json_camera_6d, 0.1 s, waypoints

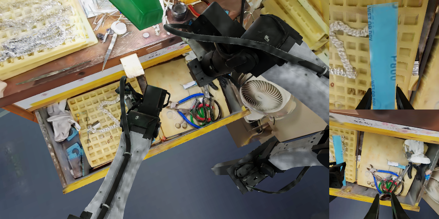R 89 -103 571, -24 -1 97, 83 -52 20, 16. L -92 20 717, -26 -11 96, 87 -45 19, 33. Camera 756, 1 -30 -95
{"right": {"position": [0.089, -0.103, 0.571], "rotation": [-0.500, -0.855, -0.135, 0.833, -0.518, 0.196], "gripper": 0.016}, "left": {"position": [-0.092, 0.020, 0.717], "rotation": [-0.412, -0.886, -0.213, 0.872, -0.451, 0.189], "gripper": 0.033}}

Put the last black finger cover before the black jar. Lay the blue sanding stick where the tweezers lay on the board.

{"right": {"position": [0.090, -0.116, 0.569], "rotation": [-0.535, -0.835, -0.125, 0.809, -0.549, 0.209], "gripper": 0.003}, "left": {"position": [-0.084, 0.015, 0.719], "rotation": [-0.384, -0.897, -0.218, 0.880, -0.427, 0.207], "gripper": 0.020}}
